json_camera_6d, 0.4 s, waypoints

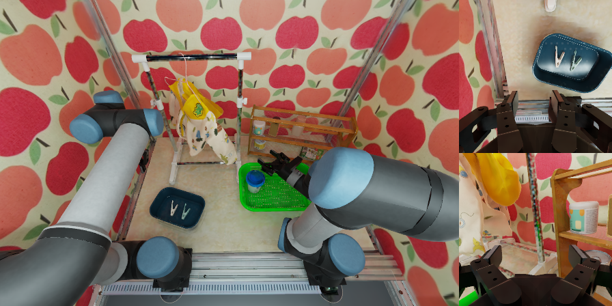R 174 14 906, -66 -56 51, 75 -44 49, 85. L -373 64 743, 2 82 57, 100 -2 -1, 44. Camera 893, -2 -65 -76
{"right": {"position": [0.174, 0.014, 0.906], "rotation": [0.052, -0.706, -0.706, 0.753, -0.437, 0.492], "gripper": 0.085}, "left": {"position": [-0.373, 0.064, 0.743], "rotation": [-0.003, -0.570, 0.822, 1.000, -0.019, -0.009], "gripper": 0.044}}

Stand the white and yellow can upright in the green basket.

{"right": {"position": [0.215, -0.013, 1.013], "rotation": [-0.094, -0.885, -0.456, 0.967, -0.190, 0.169], "gripper": 0.085}, "left": {"position": [-0.395, 0.034, 0.713], "rotation": [-0.003, -0.570, 0.822, 1.000, -0.018, -0.008], "gripper": 0.044}}
